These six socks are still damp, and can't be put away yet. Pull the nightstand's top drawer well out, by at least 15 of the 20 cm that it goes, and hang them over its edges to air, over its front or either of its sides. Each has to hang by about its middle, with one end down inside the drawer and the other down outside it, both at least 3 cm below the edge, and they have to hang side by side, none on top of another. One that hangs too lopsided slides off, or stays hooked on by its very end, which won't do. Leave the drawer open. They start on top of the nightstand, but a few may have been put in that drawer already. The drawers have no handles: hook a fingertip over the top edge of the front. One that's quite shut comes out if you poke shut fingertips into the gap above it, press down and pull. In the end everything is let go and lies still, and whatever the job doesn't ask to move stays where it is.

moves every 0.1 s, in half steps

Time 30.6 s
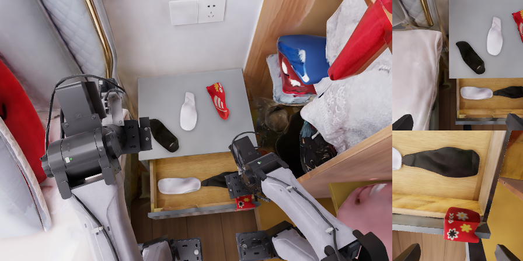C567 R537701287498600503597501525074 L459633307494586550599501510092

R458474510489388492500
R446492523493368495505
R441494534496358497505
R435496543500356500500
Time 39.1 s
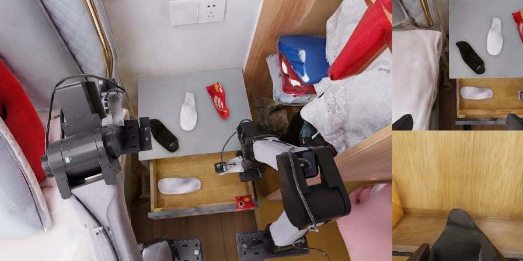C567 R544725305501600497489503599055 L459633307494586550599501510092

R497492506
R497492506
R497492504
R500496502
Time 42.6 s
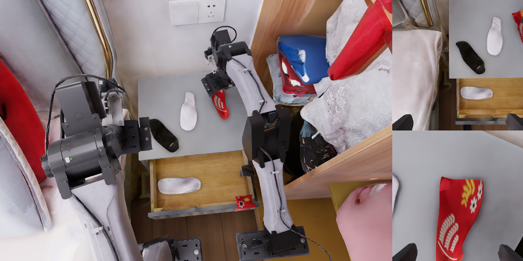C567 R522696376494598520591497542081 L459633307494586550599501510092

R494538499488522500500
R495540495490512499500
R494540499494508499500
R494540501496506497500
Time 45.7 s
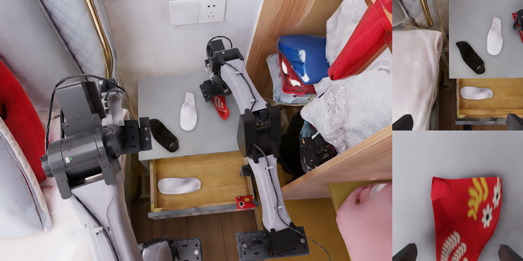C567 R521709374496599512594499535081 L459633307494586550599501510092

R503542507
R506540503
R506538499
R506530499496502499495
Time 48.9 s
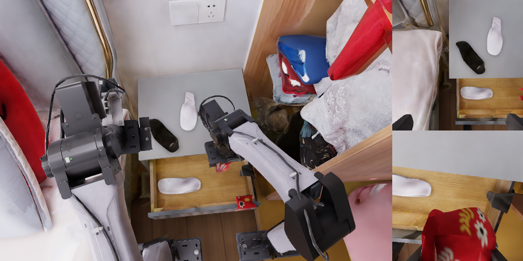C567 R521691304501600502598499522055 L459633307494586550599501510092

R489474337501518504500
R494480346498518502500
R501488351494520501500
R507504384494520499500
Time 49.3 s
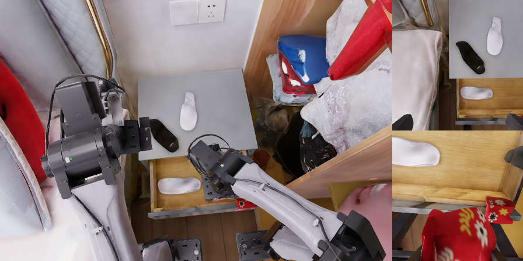C567 R518691281501600502598499518056 L459633307494586550599501510092

R509516412494518501500
R507530454496516501500
R498538486499510506500
R487544506501506510500
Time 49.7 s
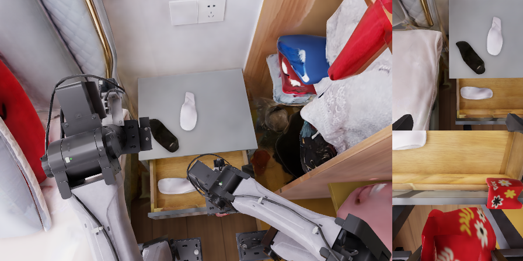C567 R521699273505600498599495512056 L459633307494586550599501510092

R482550516503502510500
R481552520503500510500
R481550521502498512500
R478548523504496513500
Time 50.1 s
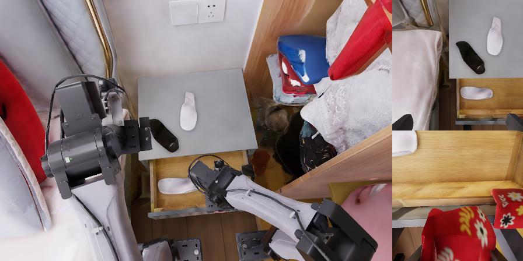C567 R521708275506600497599494508056 L459633307494586550599501510092

R478546523504494513500
R477538521504492513500
R477530521504492513500
R478512515504492513500
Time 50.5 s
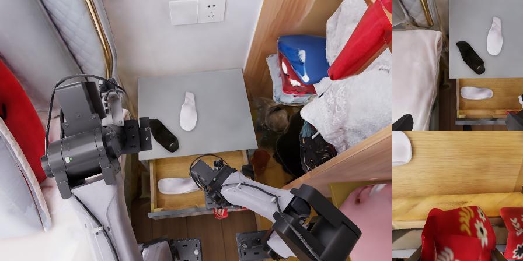C567 R521717278505600498600495507056 L459633307494586550599501510092

R480500509503492510500
R483490504503492508500
R486490500501492508500
R488490498499494506500
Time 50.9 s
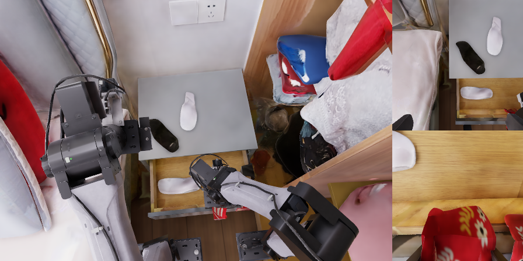C567 R520718279504600499600497508056 L459633307494586550599501510092

R488488498499494506500
R490490497499494506500
R490490499499496506500
R490490499501496506500
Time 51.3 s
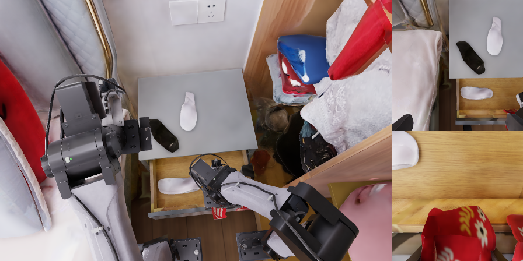C567 R520718279502600498599498510056 L459633307494586550599501510092

R492490499
R496492501
R500496500
hold
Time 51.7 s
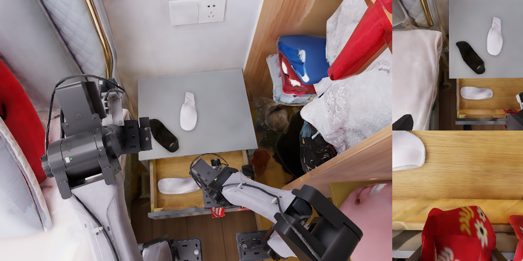C567 R519717279500600499599500511056 L459633307494586550599501510092

hold
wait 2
R502500498498500498520
R502500498498500498520
R502500498498500498512
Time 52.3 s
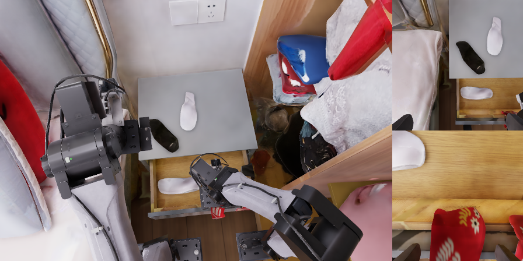C567 R519717279500600499599500511074 L459633307494586550599501510092

hold
hold
hold
R500478502
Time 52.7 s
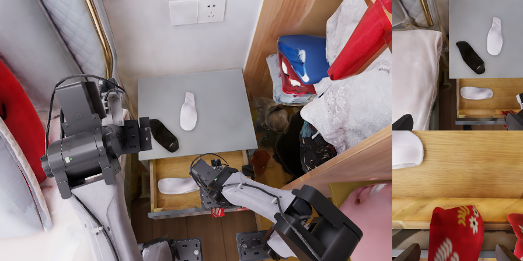C567 R519717278501600499599499511074 L459633307494586550599501510092

R498458502
R499418506502500500500 L510520518496500499500
R503386508504500503500 L521542537492502499500
R523370520508502501500 L536580572484502500500
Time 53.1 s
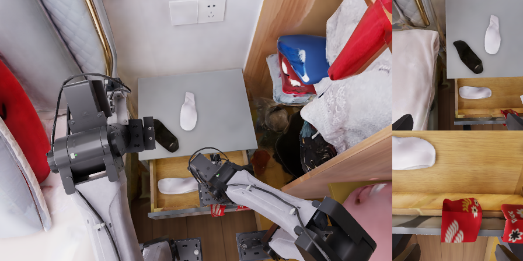C567 R517704281498600502599502511074 L462636309496587548600501507092

R545368525510500497500 L544610601480500499500
R572374537515500492500 L545626620478496501500
R586374549521498491500 L543626625482494501500
R592374560528498490500 L543620625484492502495
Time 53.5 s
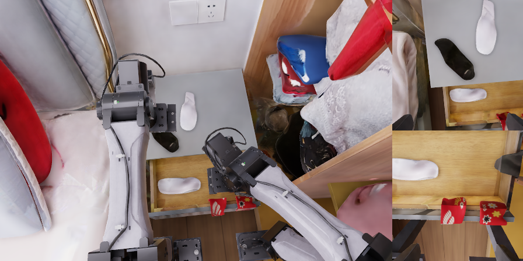C567 R524682289494599511600505508074 L472656326499594534600500502091

R594372566530496490500 L545620624484494502495
R591372568532492490500 L547618624484494502495
R589372571532492490500 L550608628488496502500
R585372571534490491500 L551604626488496502500
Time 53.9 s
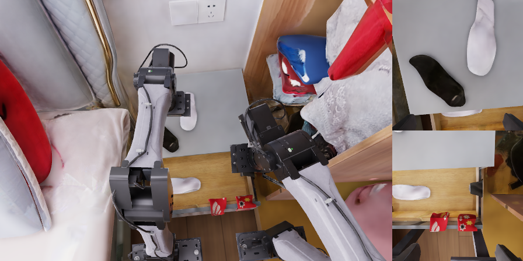C567 R538661300494596528600505506074 L480677344500598521600500501086

R581370572534490491500 L553608621486498500500
R571384567529490492500 L549604608484498500500
R559400565525488494500 L544602587480498501500
R539432550517488496500 L533578549480498501500
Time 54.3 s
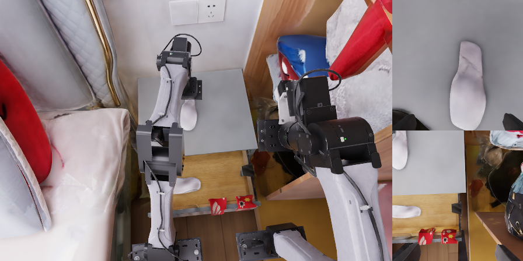C567 R551642310497591542600500506074 L489693367501598519600499500086

R523452540512488500500 L522558517478498501500
R506476525508490501500 L510534485480496501500
R499486520506492501500 L501520478482496501500
R495494518506494501500 L500518470484496502500
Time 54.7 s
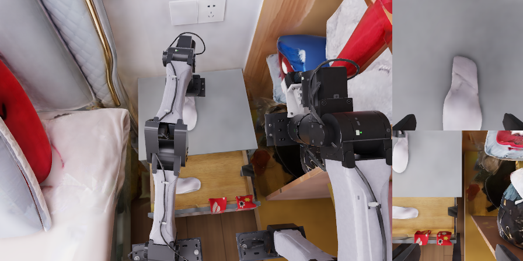C567 R553638311496590544600499510074 L491697370501599516600499500086

R495492520508496501500 L499516476486498502500
R497492522508498503500 L499520478486498502500
R497492522508500503500 L499520478488498502500
R497492522508500503500 L501518482490498503500
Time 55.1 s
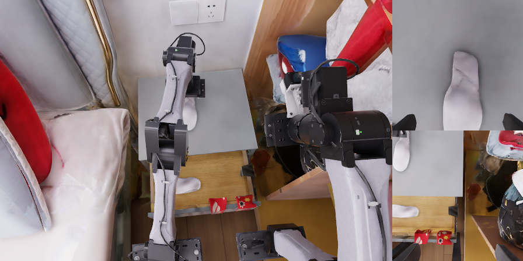C567 R553638311495590543599500511074 L491697368501599513600499500086

R499490520508500501500 L502514486492498501500
R499490518508500501500 L502514488494498501500
R500490514506500501500 L501512494
R501494508 L500506498
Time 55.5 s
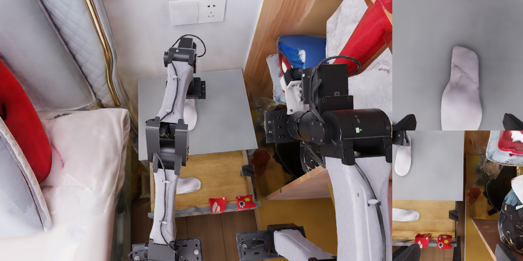C567 R552638313495589545599500511074 L491699367501599510600499501086

R499498504 L498504498
L498504498
hold
L499498504
